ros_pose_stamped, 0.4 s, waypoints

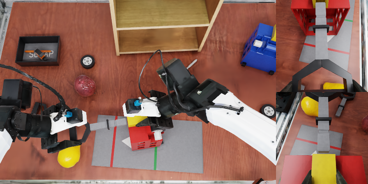R 225 16 149, -12 70 -70, 99 16 0, 30. L 194 192 148, 10 -66 -75, -99 -15 0, 76. Camera 22 22 855, 37 0 -93, 0 -100 0
right_pose: {position: {x: 0.2245, y: 0.0162, z: 0.1488}, orientation: {x: -0.596, y: -0.703, z: -0.250, w: 0.296}}
right_gripper: {position: 0.0300}
left_pose: {position: {x: 0.1942, y: 0.1924, z: 0.1485}, orientation: {x: 0.710, y: -0.607, z: 0.271, w: 0.232}}
left_gripper: {position: 0.0759}

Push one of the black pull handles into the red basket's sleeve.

right_gripper: {position: 0.0000}
left_pose: {position: {x: 0.1963, y: 0.1885, z: 0.1512}, orientation: {x: 0.709, y: -0.607, z: 0.272, w: 0.233}}
left_gripper: {position: 0.0345}
